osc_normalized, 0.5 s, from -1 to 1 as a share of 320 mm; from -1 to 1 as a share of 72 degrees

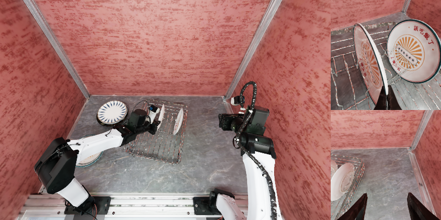R 326 -354 295, 85 -1 -53, -1 -100 0, 59. L 385 -25 153, 60 -61 -52, -63 -76 15, 5. Camera -53 -61 799, 63 -1 -77, 0 -100 1

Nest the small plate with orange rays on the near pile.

[0.000, 0.000, 0.000, 0.000, 0.000, 0.000, -0.29, -0.154, 0.027, 0.399, 0.019, -0.194, -0.062, 1.00]
